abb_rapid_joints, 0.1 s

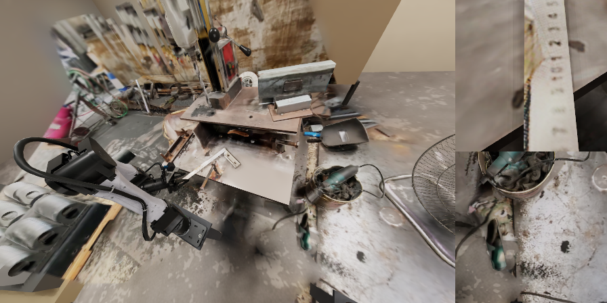R joints -13 78 99 -85 -5 -12, 277 -357 300, 46 -1 -89, 1 -100 1, 92. L joints 74 106 38 -43 55 117, 181 444 3, 72 -42 -55, -51 -86 -2, 44. Camera 53 3 549, 49 41 -77, 42 -88 -21
T_ROB_R: MoveAbsJ [-13.0,78.2,99.3,-84.7,-4.9,-12.1], vmax, fine, tool0;
T_ROB_R: g_MoveTo 91.8;
T_ROB_L: MoveAbsJ [73.7,105.9,37.9,-43.5,54.8,116.7], vmax, fine, tool0;
T_ROB_L: g_MoveTo 44.4;

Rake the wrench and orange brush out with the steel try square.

T_ROB_L: MoveAbsJ [74.1,107.5,36.9,-43.3,54.9,117.5], vmax, fine, tool0;
T_ROB_L: g_MoveTo 43.2;
